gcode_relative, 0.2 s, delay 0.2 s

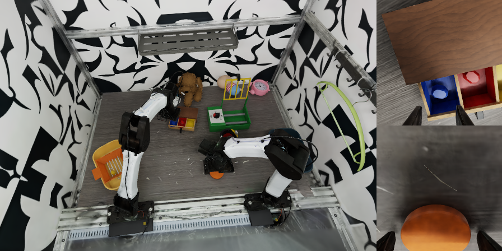R 155 -99 19, -1 0 -100, 1 -100 0, 85. L 458 105 69, 19 -10 -98, -45 -89 1, 34. Camera -181 50 940, 56 -3 -83, -8 -100 -2

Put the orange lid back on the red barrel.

T1 G91 G1 X0.0 Y0.0 Z0.0 A0.0 B0.0 C0.0 S85.6
T2 G91 G1 X-10.3 Y12.3 Z3.7 A-0.2 B0.2 C3.1 S32.8
